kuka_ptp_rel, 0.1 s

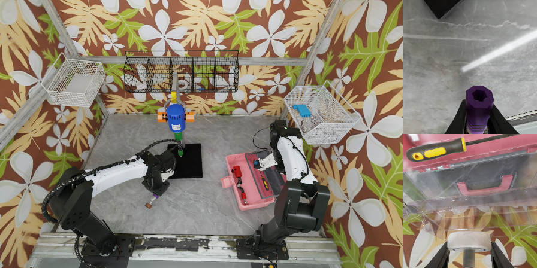R joints -9 89 80 -75 24 -100, 277 -414 165, 0 -42 -91, 100 0 0, 46. L joints -41 94 63 -62 0 -10, 202 129 60, -5 3 -100, -52 -86 0, 25. Camera -127 -66 871, 64 1 -77, 2 -100 0

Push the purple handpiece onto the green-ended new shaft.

R: PTP_REL {A1 0.01, A2 -0.14, A3 -0.38, A4 0.61, A5 -0.06, A6 0.01}
R: GRIP(33.5)
L: GRIP(11.8)
